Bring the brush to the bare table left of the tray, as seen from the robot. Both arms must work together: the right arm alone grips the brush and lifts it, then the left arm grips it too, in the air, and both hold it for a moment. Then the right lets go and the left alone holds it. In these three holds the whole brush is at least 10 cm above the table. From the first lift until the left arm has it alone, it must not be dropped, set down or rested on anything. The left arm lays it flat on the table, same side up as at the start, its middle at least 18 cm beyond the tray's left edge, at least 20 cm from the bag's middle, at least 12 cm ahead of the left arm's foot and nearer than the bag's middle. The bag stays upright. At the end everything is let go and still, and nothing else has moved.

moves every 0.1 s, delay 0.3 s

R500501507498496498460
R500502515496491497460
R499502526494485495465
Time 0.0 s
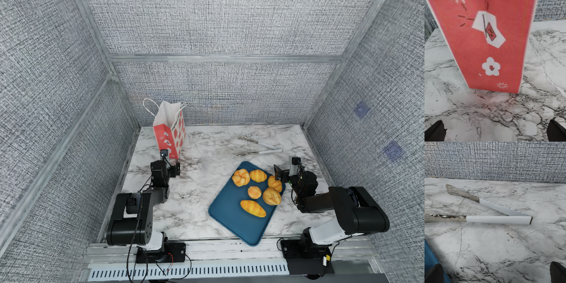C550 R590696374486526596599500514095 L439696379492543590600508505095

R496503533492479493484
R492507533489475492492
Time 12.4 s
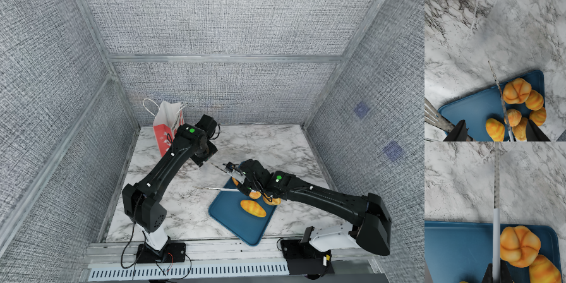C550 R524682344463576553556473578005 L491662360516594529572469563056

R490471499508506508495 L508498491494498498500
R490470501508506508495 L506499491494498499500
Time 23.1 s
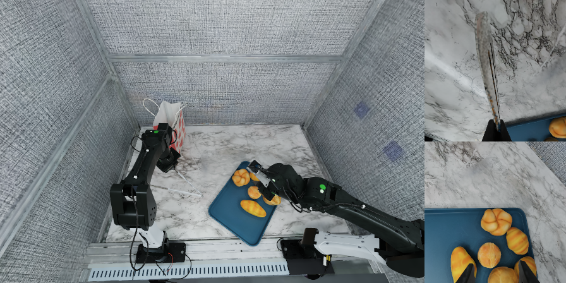C550 R541659334465569564565469569039 L450682358509599509568488572005

L465527486491508507496
L461533486490507506496
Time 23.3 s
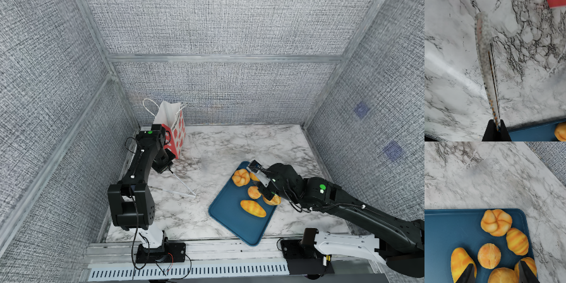C550 R541659334465568564565469569039 L443683358507599508568489573005

L460539486490506506496
L464542487491506506496
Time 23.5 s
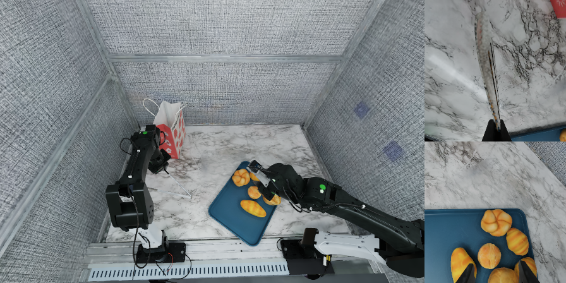C550 R541659334465568564565469569039 L439684358506599508569490572005

L474546488491507506496
L480548489492507505496
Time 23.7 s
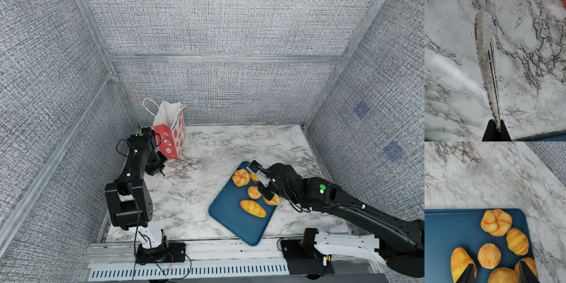C550 R541659334465568564565469569039 L433688357505600506569492572005

L487536490493506504496
L490533490494505504496
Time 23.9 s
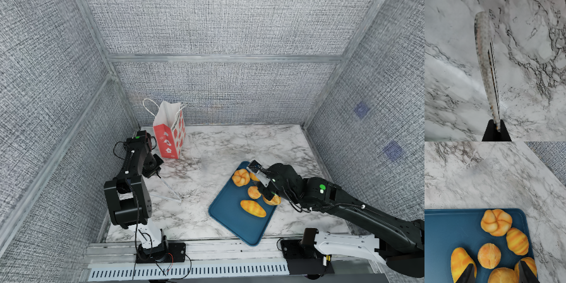C550 R541659334465568564565469569039 L428693357504600504569494572005

L492530490495505504496
L494532488494505504496
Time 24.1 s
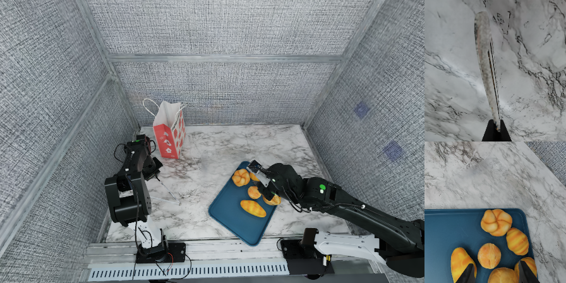C550 R541659334465568564565469569039 L426700356503600502570496571005

L494529486493504503496
L494525486493504503496
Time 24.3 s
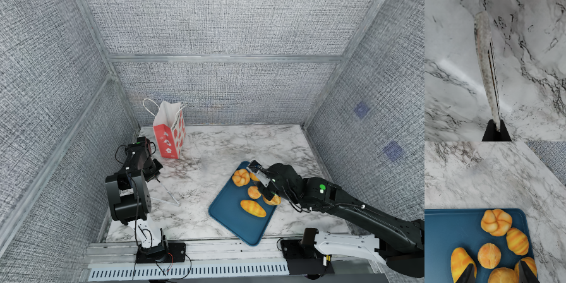C550 R541659334465568564565469569039 L426703357503600503571496571005

L495522486494504503496
L495521485493504503496
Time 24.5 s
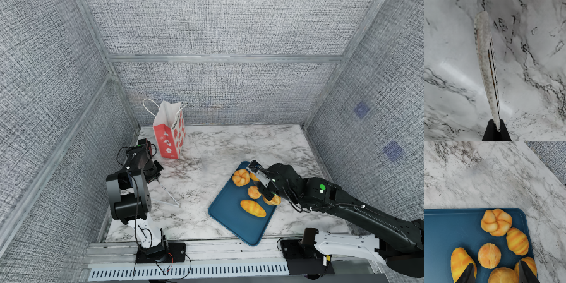C550 R541659334465568564565469569039 L426707357502600504571496570005

L495521484492503503496
L495521484492503503496
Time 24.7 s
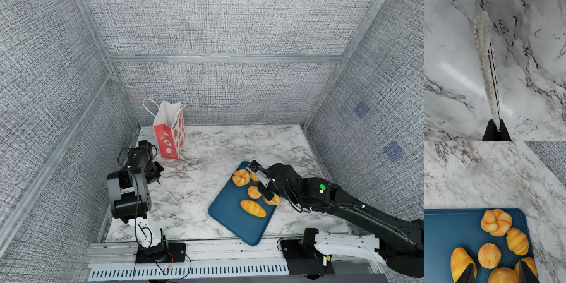C550 R541659334465568564565469569039 L425709358502600504571495570005

L495520483492503503496
L496520482492503503496
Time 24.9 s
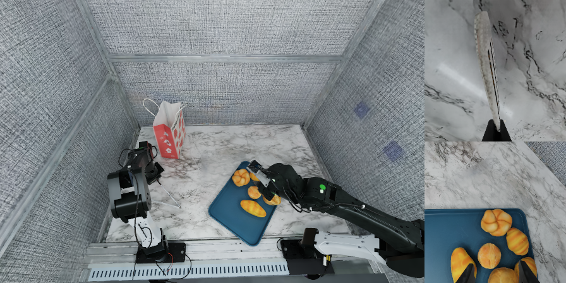C550 R541659334465568564565469569039 L425711358502600505571495570005

L496518482492503502496
L496515482492503502496
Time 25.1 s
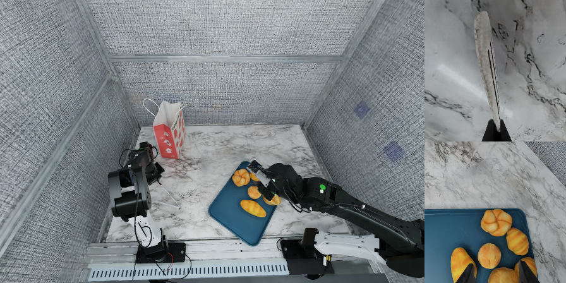C550 R541659334465568564565469569039 L425712358502600505571495570005

L496513482491503502496
L496511481491503502496
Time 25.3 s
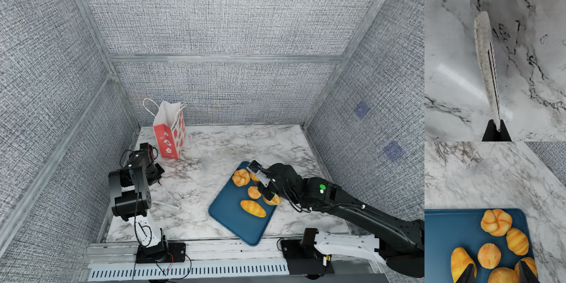C550 R541659334465568564565469569039 L425714358502600505571495570005

L496511480491503502496
L497509481492503502496
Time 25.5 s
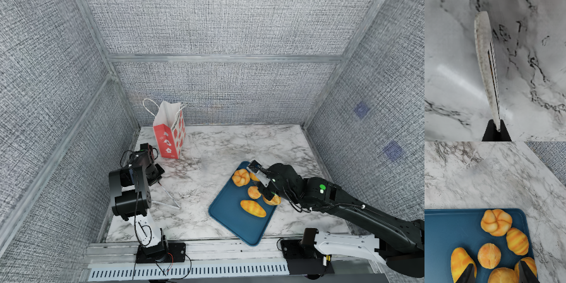C550 R541659334465568564565469569039 L425714358502600506571495570005

L498506485493502502496
L499502492496502501496
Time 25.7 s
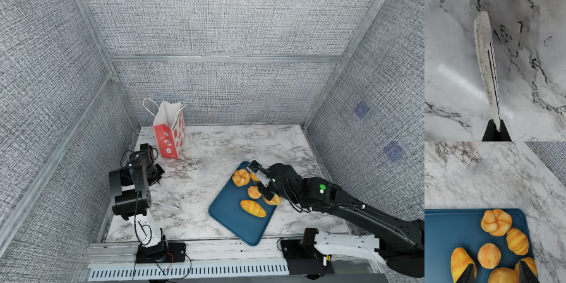C550 R541659334465568564565469569039 L425715358501600504572496570005

L500501496
hold
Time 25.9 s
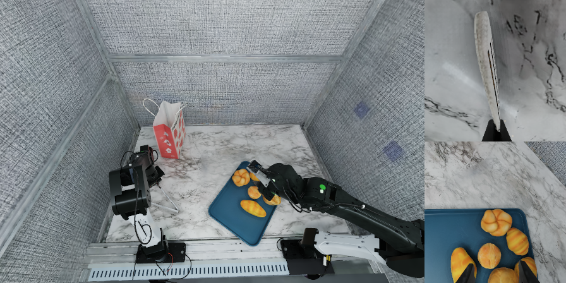C550 R541659334465568564565469569039 L424717355501600500573499569005

hold
hold
